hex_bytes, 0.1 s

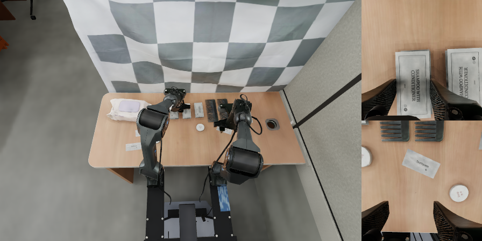R 234 831 374, -1 100 0, 100 1 4, 61. L -39 910 533, -8 97 23, 100 8 1, 46. Camera 940, 0 89 46, 100 0 0

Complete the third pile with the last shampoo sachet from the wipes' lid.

8008008008008008006298008008008097FB7E663D
